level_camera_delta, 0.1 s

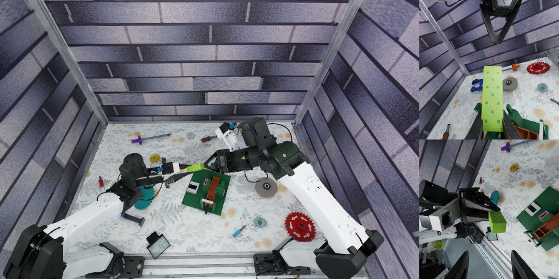R 12 546 343, -76 61 21, 63 64 44, 50. L -72 624 370, 97 7 24, 20 40 -90, 20. Camera 903, 0 78 63, 100 0 0

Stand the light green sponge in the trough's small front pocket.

R498498493497498500499 L499487489507505498480
